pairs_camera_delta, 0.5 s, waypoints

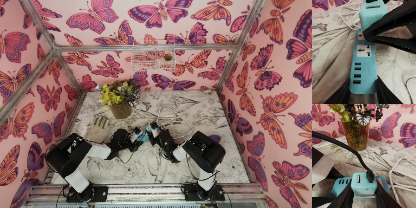R -37 162 905, -58 -42 70, 79 -48 37, 40. L -105 231 933, 64 -2 77, 62 60 -50, 50. Camera 888, -1 -63 -77

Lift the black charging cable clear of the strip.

R: position x=-4 y=-5 z=-9 rotation rx=+1.4 ry=-2.0 rz=+0.7 grip=-12 | L: position x=-2 y=+4 z=+2 rotation rx=-1.0 ry=-0.8 rz=+0.3 grip=-10
